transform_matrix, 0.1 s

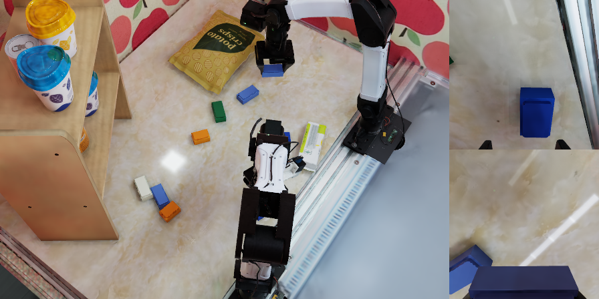R 318 -258 81, -1 0 -100, -77 -64 1, 63. L 108 105 65, 1 0 -100, -94 34 -1, 50. Camera -135 607 1170, 31 -43 -85, -80 -59 1
right matrix: 0.636 -0.772 -0.011 0.318 -0.772 -0.636 -0.001 -0.258 -0.006 0.010 -1.000 0.081; gripper: 0.063
left matrix: -0.345 -0.939 0.009 0.108 -0.939 0.345 -0.003 0.105 0.000 -0.010 -1.000 0.065; gripper: 0.050

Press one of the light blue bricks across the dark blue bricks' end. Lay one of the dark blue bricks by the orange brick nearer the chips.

right matrix: 0.641 -0.768 -0.005 0.317 -0.768 -0.641 0.007 -0.258 -0.008 -0.001 -1.000 0.084; gripper: 0.050
left matrix: -0.361 -0.933 0.000 0.103 -0.933 0.361 -0.002 0.109 0.002 -0.001 -1.000 0.064
